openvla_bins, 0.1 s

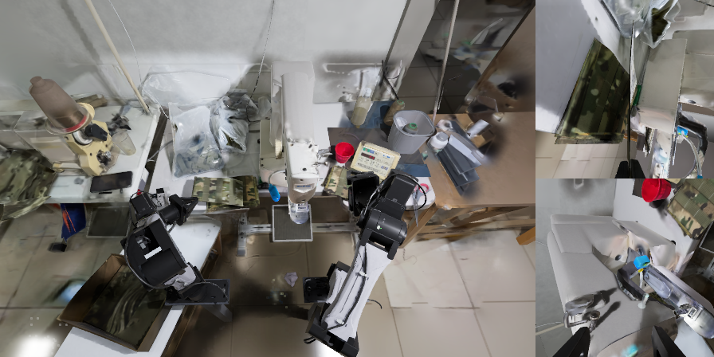R 229 9 754, -12 -41 90, 18 89 43, 50. L -267 80 1016, 60 -38 70, 25 -75 -62, 3. Camera 985, -3 -54 -84

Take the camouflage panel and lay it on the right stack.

121 125 116 131 125 126 152 132 120 116 128 132 125 0
